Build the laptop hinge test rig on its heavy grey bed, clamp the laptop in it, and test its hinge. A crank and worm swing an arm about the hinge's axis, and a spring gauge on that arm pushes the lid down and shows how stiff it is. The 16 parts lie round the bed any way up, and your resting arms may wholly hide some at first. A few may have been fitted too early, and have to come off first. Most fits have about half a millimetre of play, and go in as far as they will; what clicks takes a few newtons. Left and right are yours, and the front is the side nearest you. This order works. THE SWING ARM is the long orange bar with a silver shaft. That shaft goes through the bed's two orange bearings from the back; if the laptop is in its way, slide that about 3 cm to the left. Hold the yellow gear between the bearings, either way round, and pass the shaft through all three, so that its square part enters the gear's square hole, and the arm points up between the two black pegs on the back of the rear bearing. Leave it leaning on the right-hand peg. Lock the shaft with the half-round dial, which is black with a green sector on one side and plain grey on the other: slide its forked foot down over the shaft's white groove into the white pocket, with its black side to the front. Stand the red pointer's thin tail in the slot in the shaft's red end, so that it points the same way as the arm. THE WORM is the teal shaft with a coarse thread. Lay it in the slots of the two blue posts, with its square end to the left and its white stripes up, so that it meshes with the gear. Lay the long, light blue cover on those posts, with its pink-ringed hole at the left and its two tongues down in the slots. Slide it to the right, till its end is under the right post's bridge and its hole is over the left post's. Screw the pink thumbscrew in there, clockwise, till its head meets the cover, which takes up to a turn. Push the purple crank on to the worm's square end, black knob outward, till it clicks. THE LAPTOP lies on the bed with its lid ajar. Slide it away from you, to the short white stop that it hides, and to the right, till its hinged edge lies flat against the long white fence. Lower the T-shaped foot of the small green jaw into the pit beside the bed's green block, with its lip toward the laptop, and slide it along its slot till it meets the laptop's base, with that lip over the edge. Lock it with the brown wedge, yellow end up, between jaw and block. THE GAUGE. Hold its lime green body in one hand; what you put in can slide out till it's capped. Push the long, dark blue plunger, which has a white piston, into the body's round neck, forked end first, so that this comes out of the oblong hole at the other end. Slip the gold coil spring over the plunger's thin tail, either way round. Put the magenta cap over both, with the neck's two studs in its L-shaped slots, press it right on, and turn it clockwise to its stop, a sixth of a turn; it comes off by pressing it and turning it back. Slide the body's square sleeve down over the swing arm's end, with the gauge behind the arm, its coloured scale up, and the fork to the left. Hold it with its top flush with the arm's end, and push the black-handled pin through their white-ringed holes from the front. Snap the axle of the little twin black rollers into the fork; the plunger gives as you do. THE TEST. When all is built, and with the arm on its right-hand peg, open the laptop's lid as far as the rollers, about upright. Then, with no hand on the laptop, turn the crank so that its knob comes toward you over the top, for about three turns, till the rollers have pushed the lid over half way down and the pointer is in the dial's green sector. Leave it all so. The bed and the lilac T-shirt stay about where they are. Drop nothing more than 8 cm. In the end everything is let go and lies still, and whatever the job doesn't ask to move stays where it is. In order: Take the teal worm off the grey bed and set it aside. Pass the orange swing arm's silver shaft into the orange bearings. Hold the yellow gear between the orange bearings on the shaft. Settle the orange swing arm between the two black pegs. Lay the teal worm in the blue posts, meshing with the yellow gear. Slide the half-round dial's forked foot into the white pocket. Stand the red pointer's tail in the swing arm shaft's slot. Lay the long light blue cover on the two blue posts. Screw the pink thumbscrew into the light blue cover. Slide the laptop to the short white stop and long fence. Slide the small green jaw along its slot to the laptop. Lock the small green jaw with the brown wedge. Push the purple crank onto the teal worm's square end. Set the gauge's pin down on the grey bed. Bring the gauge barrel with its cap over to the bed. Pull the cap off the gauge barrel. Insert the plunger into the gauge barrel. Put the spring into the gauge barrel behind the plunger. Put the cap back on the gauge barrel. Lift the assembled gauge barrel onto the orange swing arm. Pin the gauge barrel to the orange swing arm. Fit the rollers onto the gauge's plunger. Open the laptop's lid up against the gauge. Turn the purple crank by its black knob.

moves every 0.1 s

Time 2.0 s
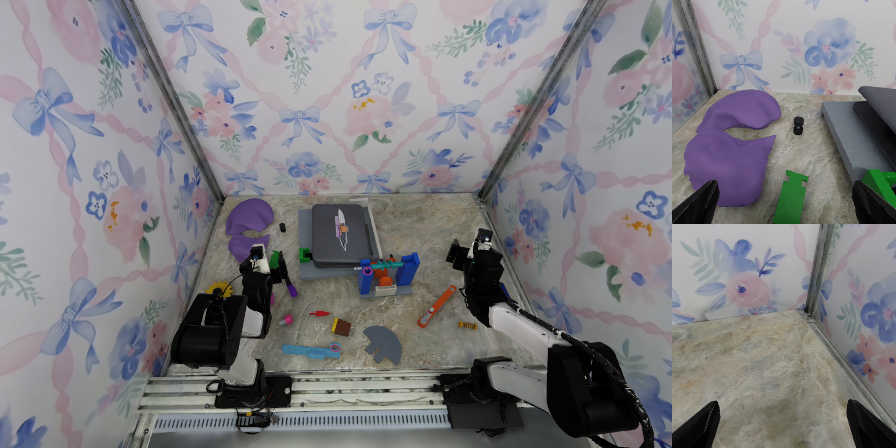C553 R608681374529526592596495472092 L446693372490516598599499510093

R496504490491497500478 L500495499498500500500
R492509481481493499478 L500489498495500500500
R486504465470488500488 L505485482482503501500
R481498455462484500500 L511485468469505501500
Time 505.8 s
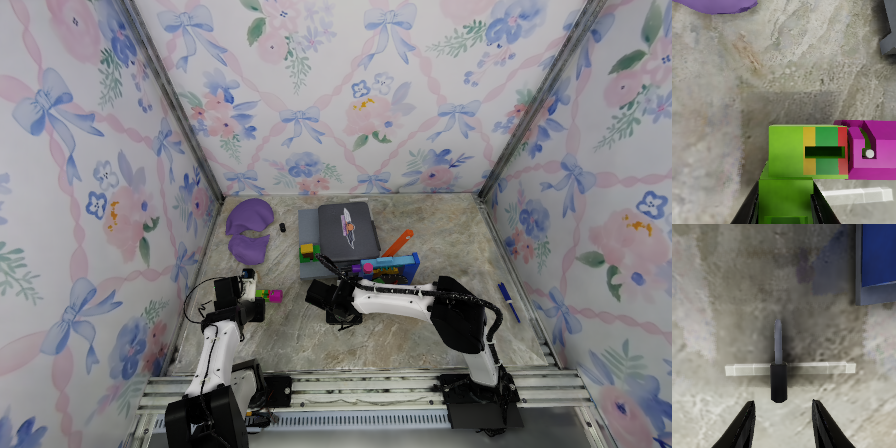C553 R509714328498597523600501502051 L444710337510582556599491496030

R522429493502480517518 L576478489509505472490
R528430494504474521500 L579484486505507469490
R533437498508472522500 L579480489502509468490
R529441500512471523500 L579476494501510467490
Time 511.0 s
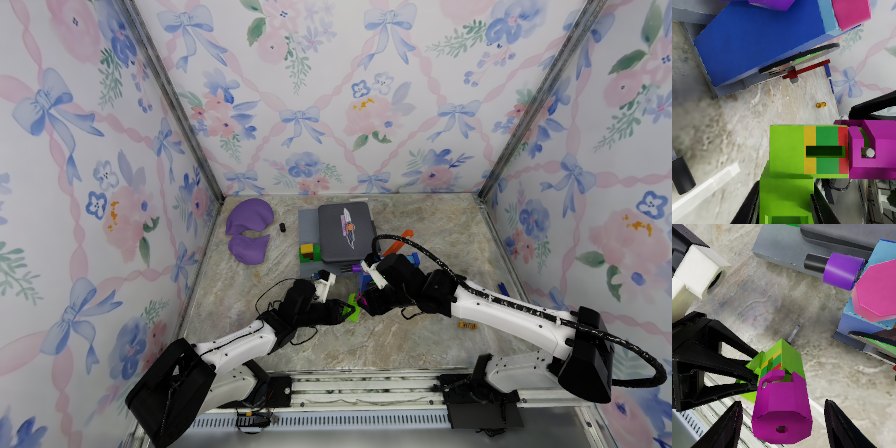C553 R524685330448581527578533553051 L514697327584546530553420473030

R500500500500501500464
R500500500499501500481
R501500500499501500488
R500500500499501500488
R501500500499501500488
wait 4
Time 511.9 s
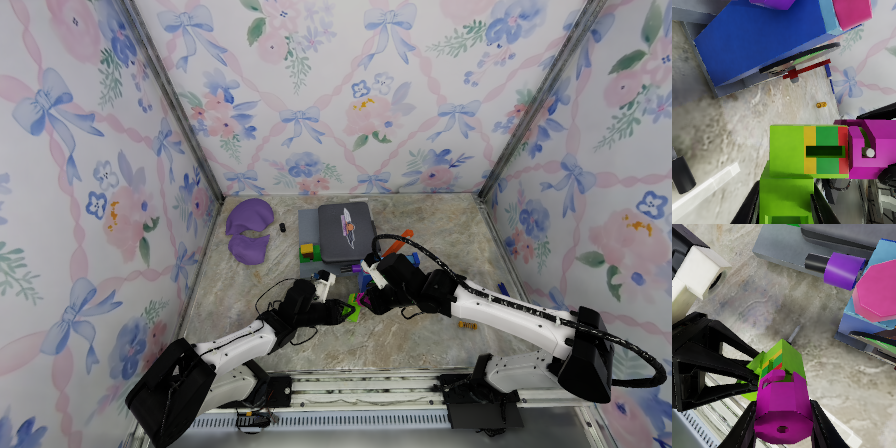C553 R524685330447581527578534552037 L514697327584546530553420473030

R501501500505493496490 L502496499501501498490
R502503501510485493490 L504493499502502497490
R501503500514478490490 L504493499502502497490
R500502499517474488490 L503493500502502497490
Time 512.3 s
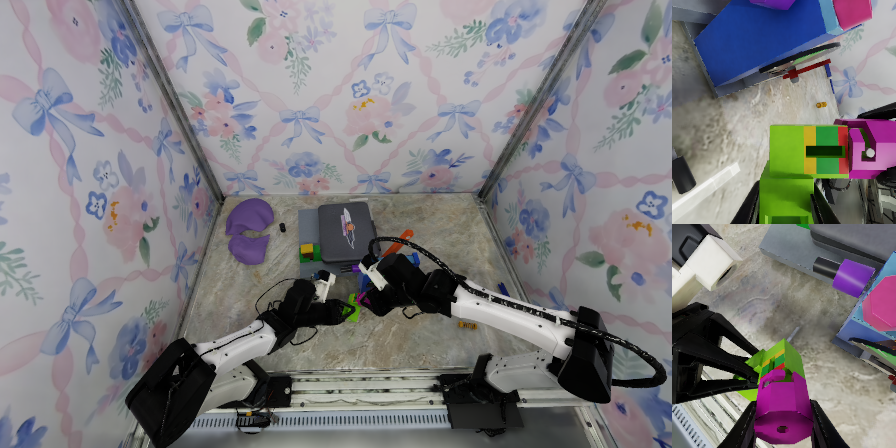C553 R524685330447581526572527563037 L514697327584546530553420473030

R500502499519472487490 L503493500502502497490
R500502500520471487490 L503492500502502497490
R501502501521471486490 L504492499502502497490
R501501501521471486490 L504492499502502497490
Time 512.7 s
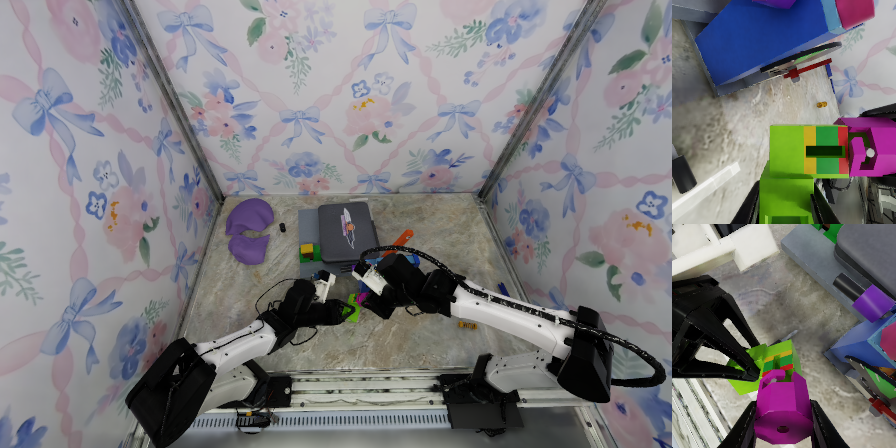C553 R524685329447581525555509583037 L514697327584546530553420473030

R502501501522471486490 L504492499502502497490
R502501501522471485490 L503492500502502497490
R502501501522471485490 L503492500502502497490
R502501502522472486490 L503492500502502497490
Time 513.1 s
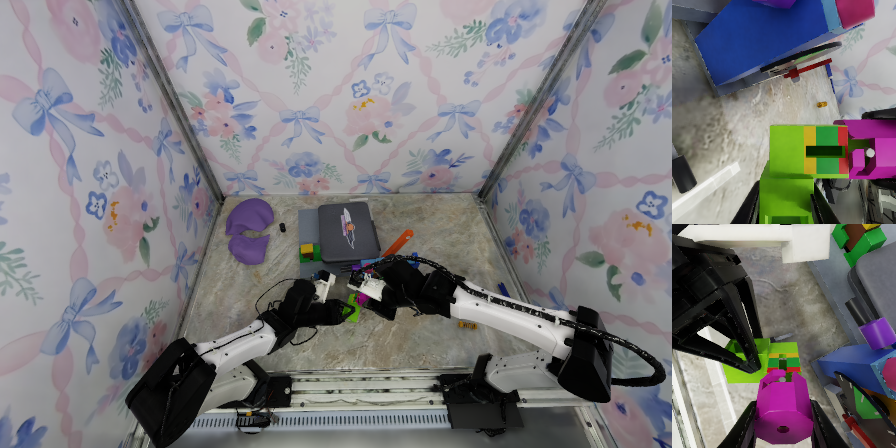C553 R524685329448581526530489595037 L514697327584546530553420474030

R502501502522472486490 L504493499502502497490
R502501501522472486490 L504493499502502497490
R502502501517479489490 L503493500502501497490
R502502502512487492490 L503493500502501497490
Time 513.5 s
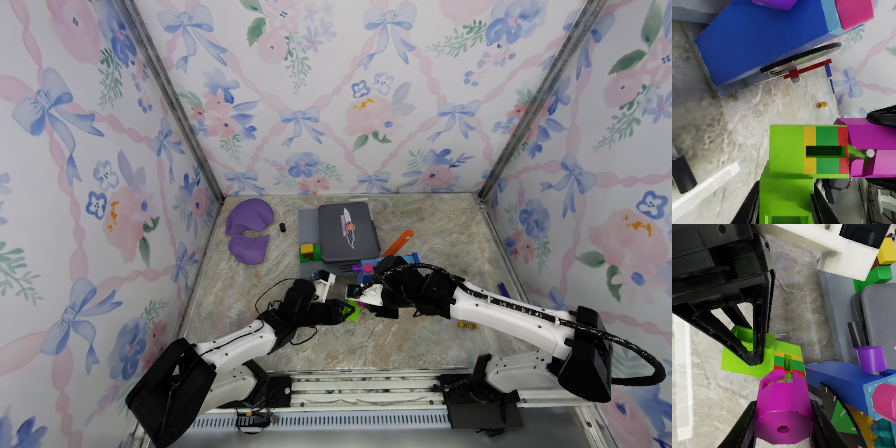C553 R524685330448581527507473596037 L514697328584546530553420473030

R502502502508493494490 L503493500502501497490
R503502501507494494490 L504494499501502498490
R503503500506494494490 L504494498501502498490
R503503500506494495490 L503494498501502498490
R503503500506494495490 L503494498
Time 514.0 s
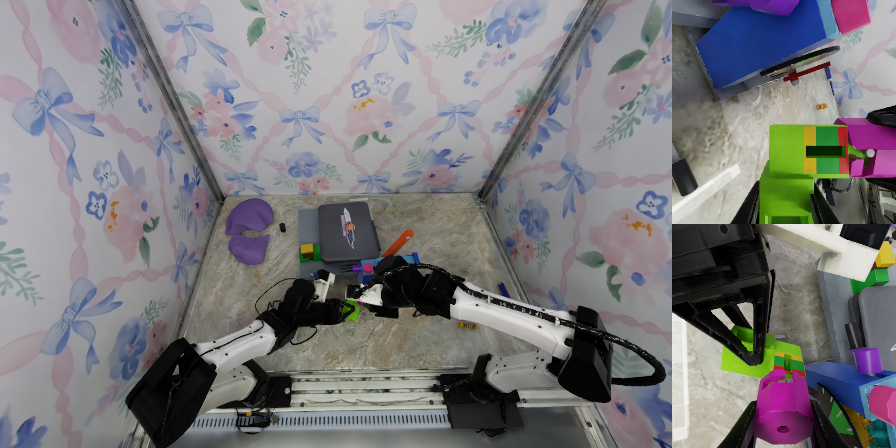C553 R524685330448581528506472596037 L514697328584545531553420473030

R503503500506494495490 L503495498
R503503500506495495490 L503495498
R503503500505495495490 L503495498
R503504500505495495490 L503496498
R503504500505495495490 L503496498
R503502501501499497490 L500500499499500500490
R503501502498503500490 L498504500498499501490
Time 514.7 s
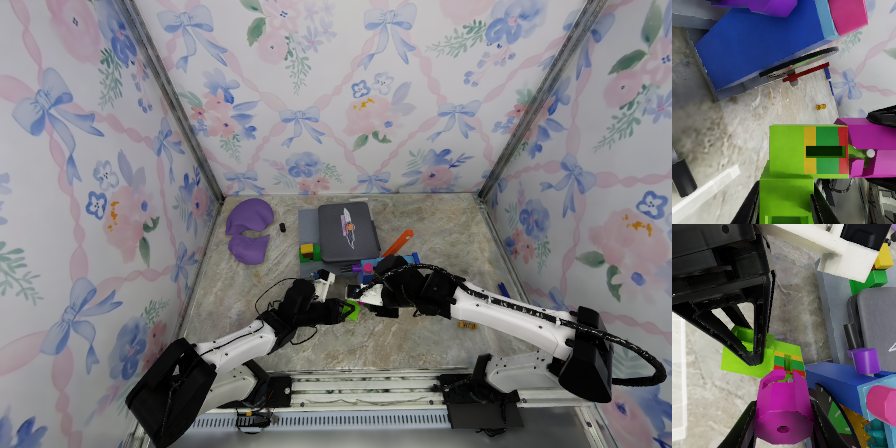C553 R524685330448581528506471596037 L514696328584545531553420473030

R505498501498503500490 L498504500
R505496499 L498504500
R507493498 L498504500
R508491498 L497504502
